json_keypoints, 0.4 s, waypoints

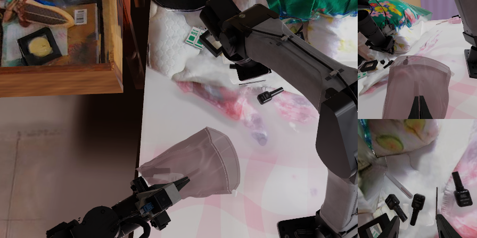R 403 -227 88, 23 -44 -87, -97 -8 -21, 50. L 139 -13 149, 39 -91 -16, -92 -37 -14, 3. Camera 67 7 815, 29 -4 -96, -15 -99 0
{"right": {"points": [375.9, -175.0, 192.2, 437.3, -224.5, 95.2, 369.1, -230.4, 80.3]}, "left": {"points": [91.9, 96.1, 168.3, 128.1, -17.0, 147.6, 149.5, -8.4, 150.9]}}

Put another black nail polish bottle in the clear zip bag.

{"right": {"points": [376.7, -176.6, 179.2, 438.8, -231.3, 85.2, 369.3, -237.2, 69.8]}, "left": {"points": [91.7, 96.5, 167.7, 129.4, -16.1, 147.8, 147.8, -8.7, 150.7]}}
